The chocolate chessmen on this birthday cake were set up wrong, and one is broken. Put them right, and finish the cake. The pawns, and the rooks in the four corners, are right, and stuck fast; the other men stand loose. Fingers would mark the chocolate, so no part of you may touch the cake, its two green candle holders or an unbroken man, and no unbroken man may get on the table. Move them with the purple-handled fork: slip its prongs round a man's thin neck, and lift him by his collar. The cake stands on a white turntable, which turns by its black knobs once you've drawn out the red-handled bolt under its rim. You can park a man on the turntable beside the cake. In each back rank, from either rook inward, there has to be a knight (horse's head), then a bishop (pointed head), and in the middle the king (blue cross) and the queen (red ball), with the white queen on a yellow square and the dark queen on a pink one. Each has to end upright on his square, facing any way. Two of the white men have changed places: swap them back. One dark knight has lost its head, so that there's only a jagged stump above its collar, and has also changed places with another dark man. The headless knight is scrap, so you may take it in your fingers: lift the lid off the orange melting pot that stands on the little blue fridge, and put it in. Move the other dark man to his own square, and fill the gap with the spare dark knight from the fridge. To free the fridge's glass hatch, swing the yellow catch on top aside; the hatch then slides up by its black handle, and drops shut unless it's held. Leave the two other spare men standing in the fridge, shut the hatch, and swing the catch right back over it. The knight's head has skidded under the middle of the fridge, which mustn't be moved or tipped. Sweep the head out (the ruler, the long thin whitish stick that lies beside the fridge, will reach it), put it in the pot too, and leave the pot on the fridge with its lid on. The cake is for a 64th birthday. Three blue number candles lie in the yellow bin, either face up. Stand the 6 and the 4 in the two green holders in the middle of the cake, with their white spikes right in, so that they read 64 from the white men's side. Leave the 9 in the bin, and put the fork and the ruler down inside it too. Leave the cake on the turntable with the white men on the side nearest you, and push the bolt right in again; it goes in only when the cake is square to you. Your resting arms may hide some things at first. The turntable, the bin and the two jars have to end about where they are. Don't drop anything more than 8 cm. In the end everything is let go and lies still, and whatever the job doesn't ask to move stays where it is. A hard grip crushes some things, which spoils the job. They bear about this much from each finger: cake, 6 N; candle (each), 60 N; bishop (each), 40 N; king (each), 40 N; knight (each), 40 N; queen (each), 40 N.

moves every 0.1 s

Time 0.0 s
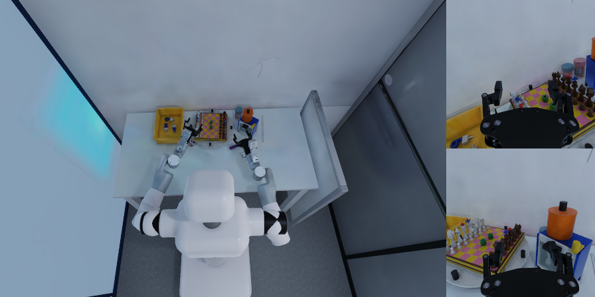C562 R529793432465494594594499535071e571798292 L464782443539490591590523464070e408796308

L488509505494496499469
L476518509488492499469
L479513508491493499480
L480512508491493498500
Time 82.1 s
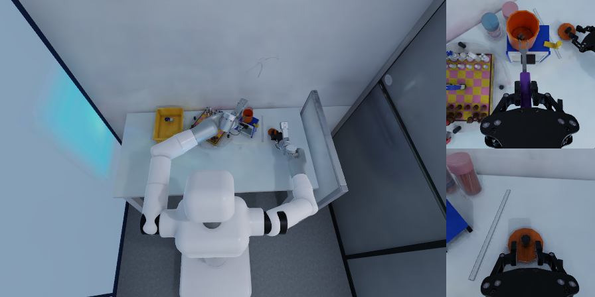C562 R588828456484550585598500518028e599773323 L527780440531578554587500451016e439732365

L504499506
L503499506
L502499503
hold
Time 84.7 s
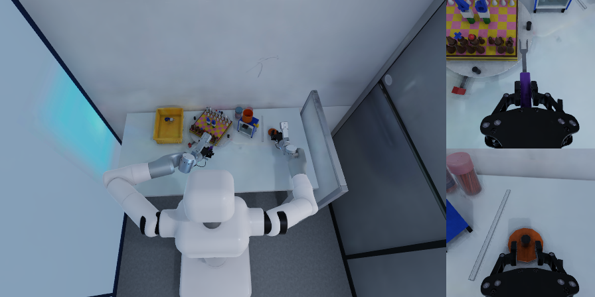C562 R588828456484550585598500518028e599773323 L483801408538565566586500449016e384748338

L472522488503500498490
L474522490502500498490
L483515493
L491510503500500499490
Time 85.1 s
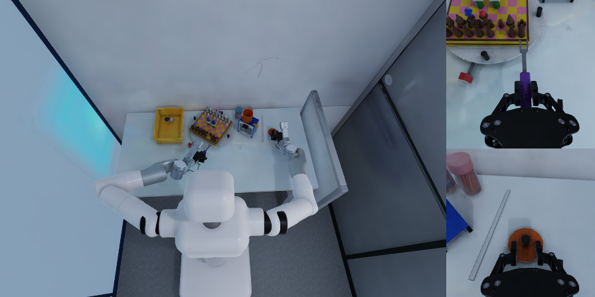C562 R588828456484550585598500518028e599773323 L475808405540562568586500449016e377749329

L496507511502500498490
L494508514
L496508510
L498505508
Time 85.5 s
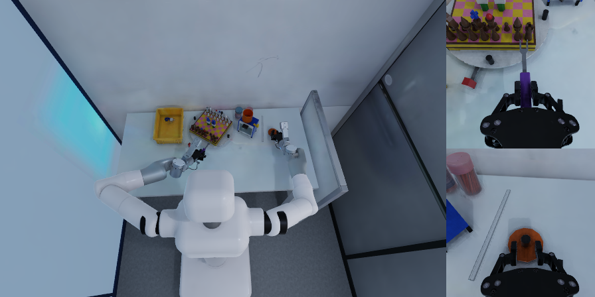C562 R588828456484550585598500518028e599773323 L473810410541560569586500449016e378749329

L498504507501500499490
L498504506e500506498
L498505505
L498504506
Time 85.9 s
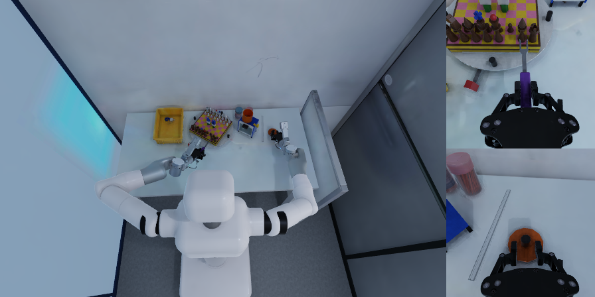C562 R588828456484550585598500518028e599773323 L472812413541559569586500449016e378751329

L499503505501500499490
L499502503
hold
hold
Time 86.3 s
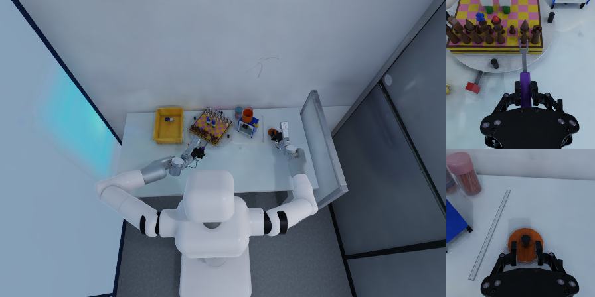C562 R588828456484550585598500518028e599773323 L472812414541558570586500449016e378751330

hold
R491496496498500508494 L505501507
R482491492497500516494 L510500514
R480488490497499518494 L511499516
R480489490497499519500 L509498515
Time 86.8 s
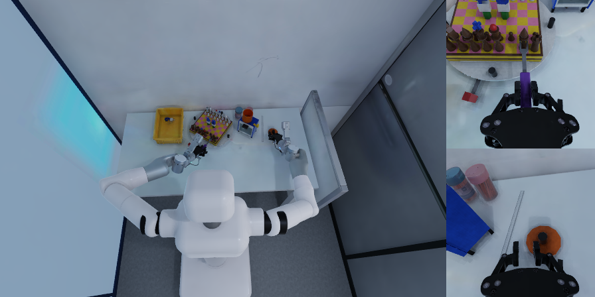C562 R581824453473549583596522518021e600773321 L475813419542558570586500449016e381752333

R481489490497500519500 L506499510
R481489490497500518500 L504498507
R480489490497500518500 L502495503
R479488490497500519500 L501491501
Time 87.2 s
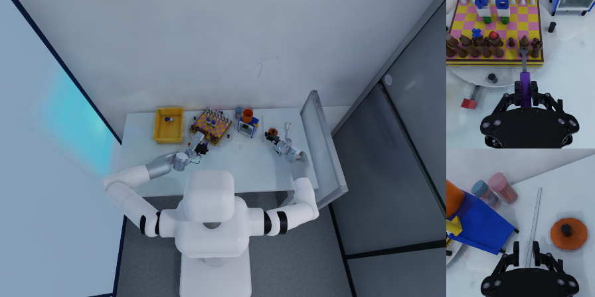C562 R573820449460544580586549516021e600775318 L477812421542558570586499449016e383753335

R478489490497499519500 L500489501
R478490490497499519500 L498488502
R479490490497500519500 L497492499
R478489490496500519500 L496496497
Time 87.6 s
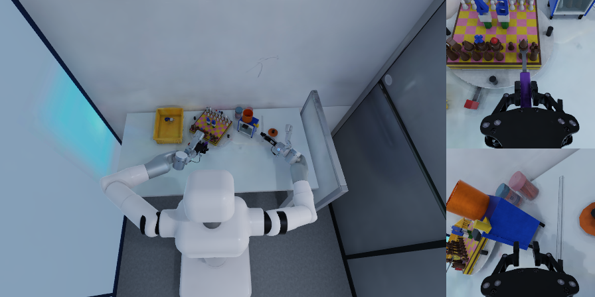C562 R564815445448535578569571513021e599778315 L477809420542558570586499449016e381751334

R478490491496499519500 L490499486
R479490492497500518500 L484499476
R480491493497500519500 L478501489
R479491493497499519500 L476500507
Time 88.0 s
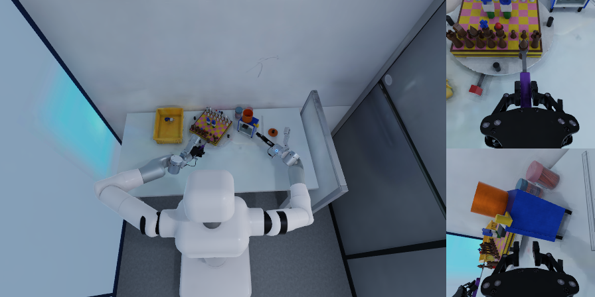C562 R556810441439524576546588509021e596782313 L470809415542558569586499448016e377750329

R480491495497500519500 L483499511
R481492496496500519500 L493498506
R482495500496500518500 L500498501
R485497504497500516500e481512505 L500498501
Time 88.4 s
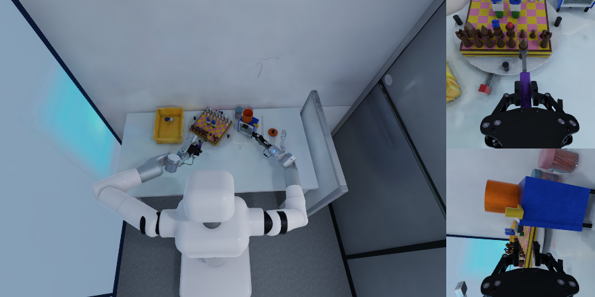C562 R548807440434511574522598504021e591785313 L467809417542558570586499449016e376749328

R489498504498500511500 L500498501
R493496507499501509500 L500498501
R495497508499501507500
R495499508499500507500
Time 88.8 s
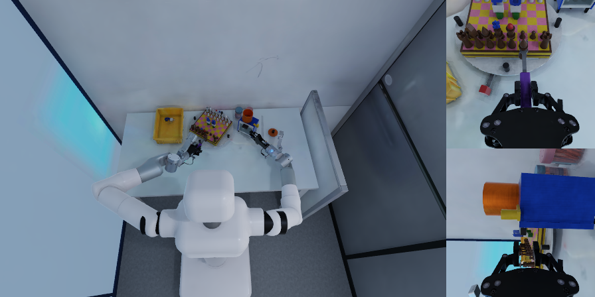C562 R545807442434505575510600502021e586788315 L467809417542558570586500449016e376749328

R495498507499500506500
R495499507499500506500
R494499507499499506500
R495500506499500505500
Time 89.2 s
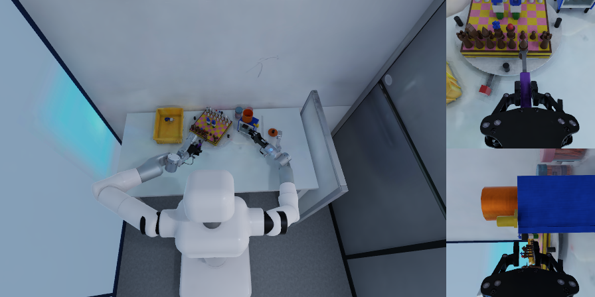C562 R544806444433501574502600500021e584788318 L467808417542558570586500449016e376749328

R497499504
R498499501
R499499501
R499499501
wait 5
L503501505
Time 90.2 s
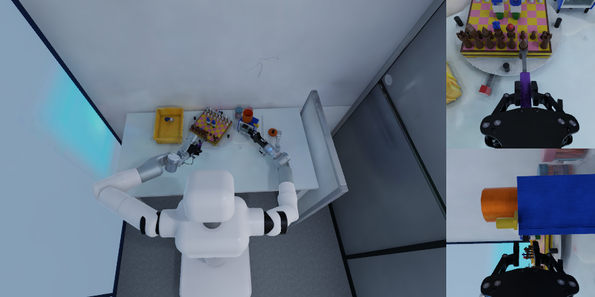C562 R543806445433500575500600500021e583788319 L468809418542558570586500449016e377749328

L507501511
L509501514
L509501514
L506503510
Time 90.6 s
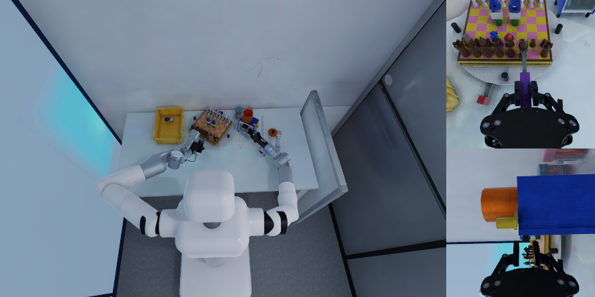C562 R543806445433500575500600500021e583788319 L471809422542558570586500449016e379750332

L504504507
L502504503
L501505500
L500506500
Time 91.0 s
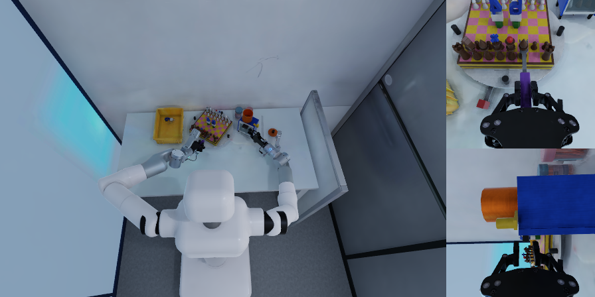C562 R543806445433500575500600500021e583788319 L471810424541558570586500449016e381751333

L501507499
L501506499
L500506499
L498505496
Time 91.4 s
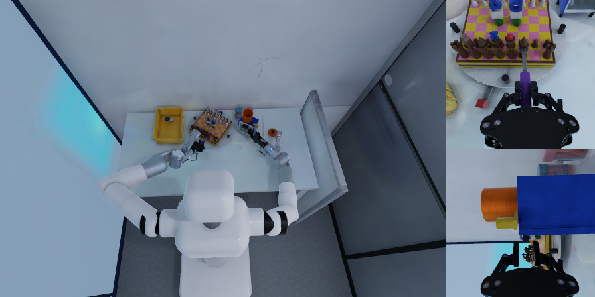C562 R543806445433500575500600500021e583788319 L471811424541558570586500449016e381751333

L497504494
L496503492
L497502492
L498502494
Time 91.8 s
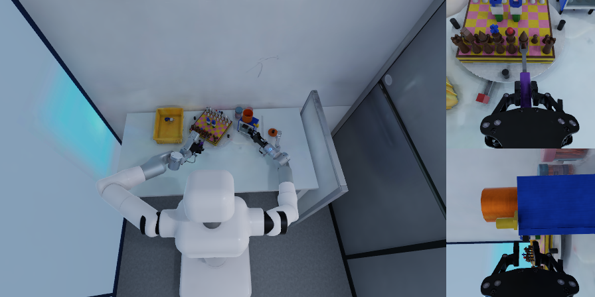C562 R543806445433500575500600500021e583788319 L470812422541558570586500449016e379751331

L499502497
L499502498
L499502498
L500502499
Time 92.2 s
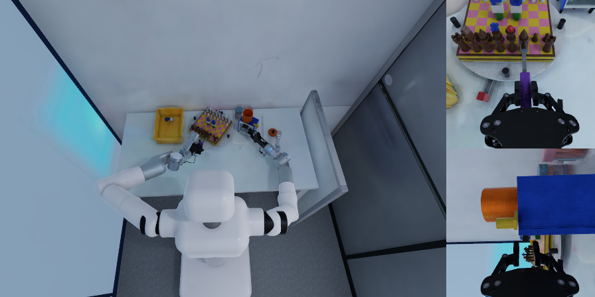C562 R543806445433500575500600500021e582788319 L469812421541558570586500449016e379751331

hold
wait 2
R492500508 L498501498
R485500517 L496501496
R484498517 L499502483
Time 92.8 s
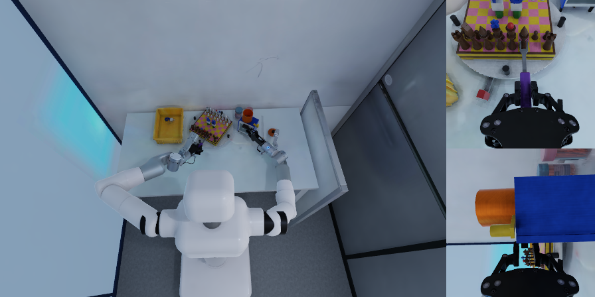C562 R540807449433500575500600500021e580788322 L469812419541558570586500449016e378751330

R489497514 L504501472
R495496507 L515503469
R498492503 L523503474
R500491501 L528503475
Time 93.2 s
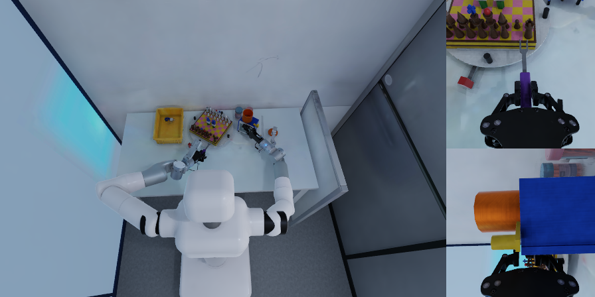C562 R537805452433501575500600499021e579787325 L475813409541558570586500450016e379753330

R501480500 L531503480
R501470499 L534503484
R502466499 L533503486
R502468499 L533504494499501500490
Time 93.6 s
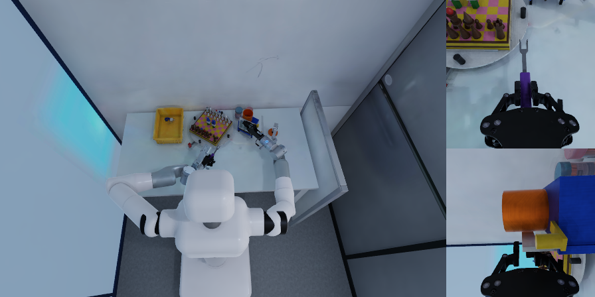C562 R537795452433501575500600499021e580788324 L488814403542558570586500449016e386759336

R502467499 L535505502
R502467499 L533504508e528519515
R502478499 L531504513e529518513
R502489500 L530504517
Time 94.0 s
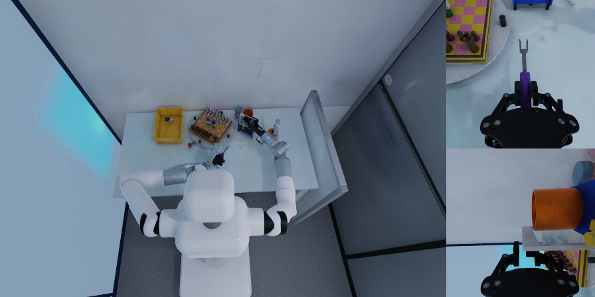C562 R537785451433500574500600499021e581787323 L502816406542559569586499448016e397765343

R502494500 L528503518
R502494500 L528503519
R502495500 L528502522501500501490
R502496500 L528502522
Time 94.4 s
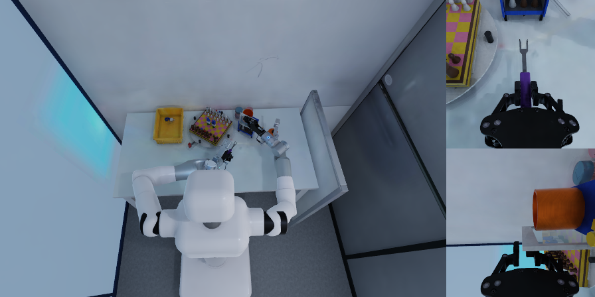C562 R537785451433501575500600499021e581787323 L514818414542559569585500448016e410767349

R502496500 L528502522
R502496500 L527502521
R502496500 L523502518
R502498500 L516501513e519504503
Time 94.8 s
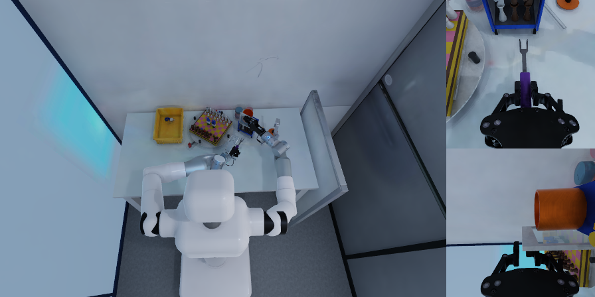C562 R537784451433500575500600499021e581787323 L524819421542558569585500448016e421768353

L512500512e515503501
L511501511
L510501509
L508500508
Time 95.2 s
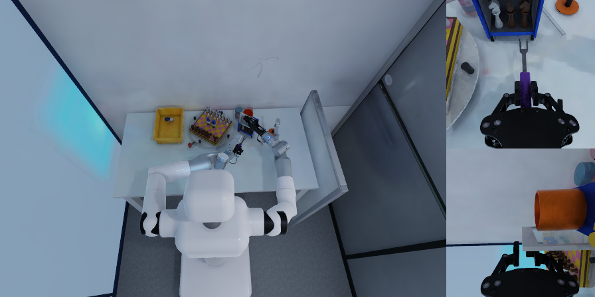C562 R537784451433500575500600500021e581787323 L529820425542559569586500448016e426769353

L506499507
L505498506
L504498507
L504498507
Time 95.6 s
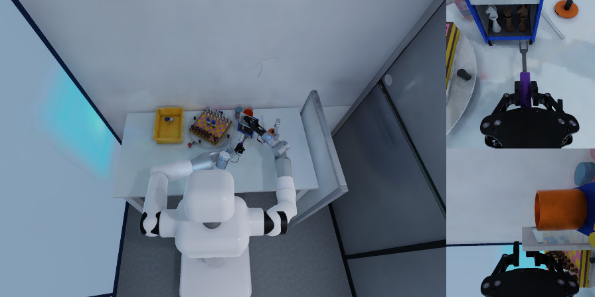C562 R537784451433500575500600500021e581787323 L531820427542559569586500448016e429769354

L503498508
L503498505
L501498503
L500498501
